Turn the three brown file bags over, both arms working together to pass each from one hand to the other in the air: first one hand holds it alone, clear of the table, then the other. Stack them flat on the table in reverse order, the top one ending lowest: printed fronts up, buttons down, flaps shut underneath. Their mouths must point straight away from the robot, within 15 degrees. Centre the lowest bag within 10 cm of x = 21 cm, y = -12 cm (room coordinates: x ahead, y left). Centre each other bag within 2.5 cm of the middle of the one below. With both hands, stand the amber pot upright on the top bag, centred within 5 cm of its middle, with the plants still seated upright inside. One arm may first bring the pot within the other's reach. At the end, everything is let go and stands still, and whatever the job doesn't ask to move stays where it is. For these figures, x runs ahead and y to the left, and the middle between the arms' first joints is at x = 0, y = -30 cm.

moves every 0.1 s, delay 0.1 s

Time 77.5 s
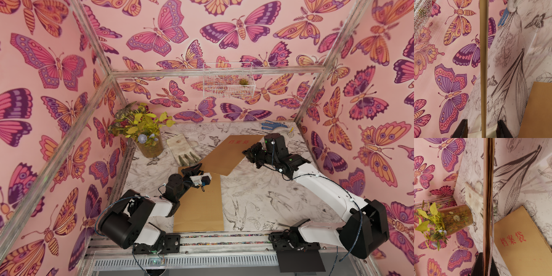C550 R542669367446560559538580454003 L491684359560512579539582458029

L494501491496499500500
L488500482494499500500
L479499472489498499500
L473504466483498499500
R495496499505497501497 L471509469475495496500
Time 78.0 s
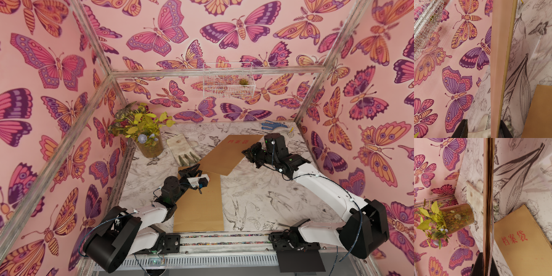C550 R542669367444558559537581455003 L488677353561508579541582460029

R492494497510494502497 L469513474469492494500
R483494488515489506497 L469518478459488489500
R477489480520485510497 L467512480454484484500
R470486471522481514497 L465506480452479478500
R465484468524478516497 L464503479452475474500
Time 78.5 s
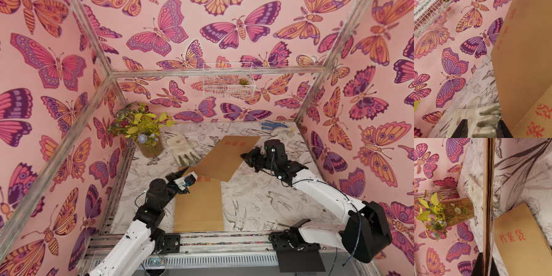C550 R539674363438552559537586464003 L476667345554517582560561448029

R464486469521479515497 L466505480454473473500
R465489470519479515497 L467505482458471473500
R465489473516480514497 L473507485466475478500
R466493475514481513497 L477508487473479483500
R463501475512480512497 L484511491481485490500
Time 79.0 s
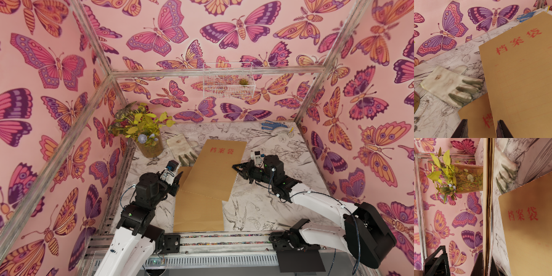C550 R528678352419533548530594486003 L466662340541536584586513452029

R463507474511479512497 L489511494487490495500
R463513474509479511497 L492510497492494499500
R464513475508480511497 L493506499495495500500
R467512477507482509497 L494503499496496501500
R471512478505484508497 L495503500497497501500
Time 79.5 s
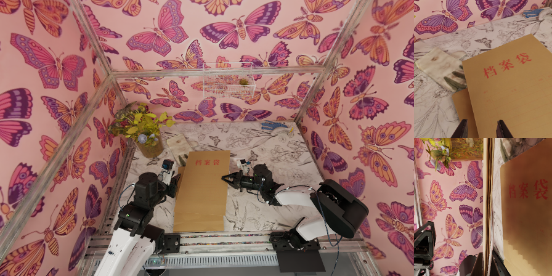C550 R515691343408526529525597494003 L463664338538543582591501458029

R479509483503488506497 L496501500498498501500
R485509487502491504497 L497501500
R490501491502494504497 L498499500
R493495493502496504497
R494492494502496503497
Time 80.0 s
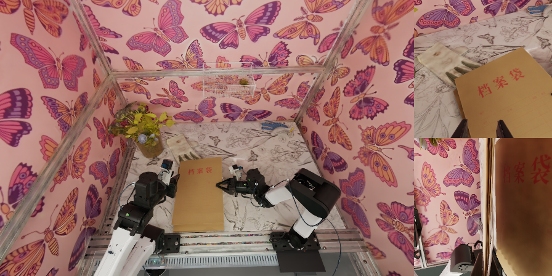C550 R510699339405524519524597496003 L462665338535546582592501460029

R495492495502497503497
R495494495501497502497
R495494495501497502497
R496495496501498502497
R497496498
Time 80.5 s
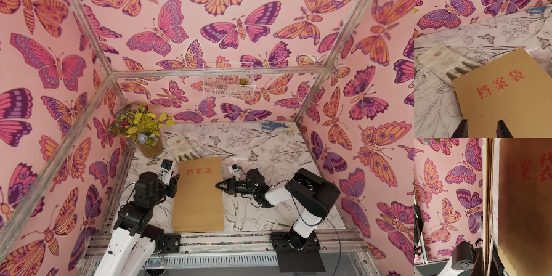C550 R509698338404522517522597498003 L462665338535546582592501460029

R499497500
R499498500
hold
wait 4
R500505501
R500510501500500498497
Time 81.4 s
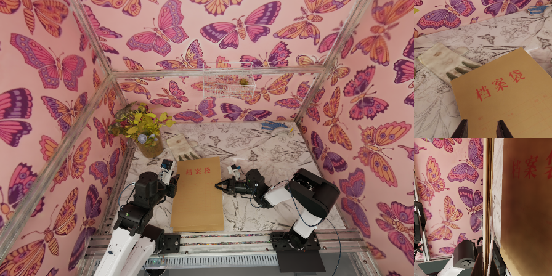C550 R508697337404521516521598499003 L462665338535546582592501460029

R500516501
R500520501500501497497
R500519501501501497497 L497501504499496497505
R500517501502501497497 L494503507498492494505
R500513501503501497497 L486506515496483485506
